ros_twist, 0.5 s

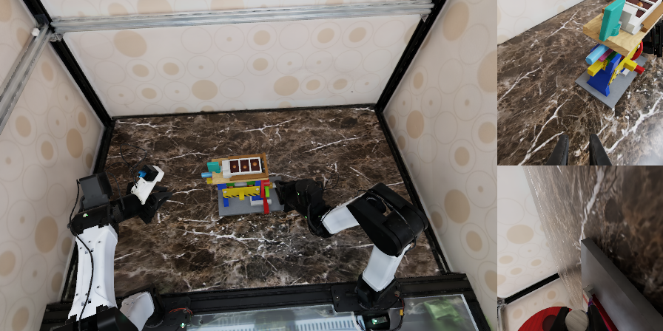R 364 -89 47, 78 43 -46, -51 1 -86, 15. L 278 252 201, 57 -63 -53, -74 -67 0, 19. Camera -113 46 927, 54 -4 -84, -7 -100 0

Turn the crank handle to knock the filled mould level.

right_twist: {linear: {x: 0.000, y: 0.001, z: 0.000}, angular: {x: 0.00, y: 0.00, z: 0.00}}
right_gripper: {position: 0.013}
left_twist: {linear: {x: 0.000, y: 0.000, z: 0.000}, angular: {x: 0.00, y: 0.00, z: 0.00}}
left_gripper: {position: 0.019}
